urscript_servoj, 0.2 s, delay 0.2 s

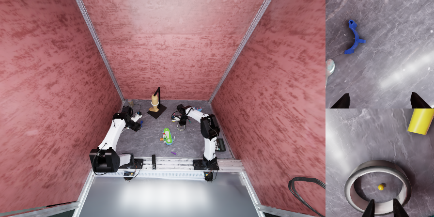R joints 24 118 89 -59 -1 -50, 357 -146 46, 2 0 -100, 96 -26 2, 23. L joints 1 73 64 -66 11 31, 257 279 167, 27 -18 -95, -52 -86 2, 74. Camera -130 52 873, 64 0 -77, 1 -100 1
servoj([0.4214, 2.0576, 1.5451, -1.0367, -0.0097, -0.8798]) # right
rq_move(194) # right
servoj([0.0180, 1.2667, 1.1150, -1.1461, 0.1915, 0.5343]) # left
rq_move(53) # left

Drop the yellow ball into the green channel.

servoj([0.4229, 2.0997, 1.5029, -0.9719, -0.0101, -0.8764]) # right
rq_move(197) # right
rq_move(52) # left
